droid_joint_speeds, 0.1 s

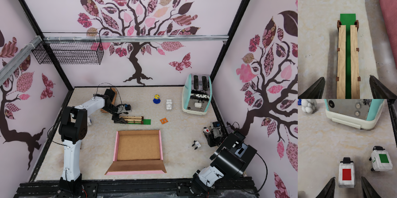R joints -48 90 28 6 -47 -47, 287 -447 38, 81 19 -56, 23 -97 0, 43. L joints -14 129 97 -49 39 76, 417 82 43, -3 -64 -76, -100 6 -2, 74. Camera -143 -54 879, 65 -2 -76, -3 -100 0

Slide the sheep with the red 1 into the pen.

[0.00, 0.00, 0.00, 0.00, 0.00, 0.00, 0.54, 0.00, 0.00, 0.00, 0.00, 0.00, 0.00, 0.21]
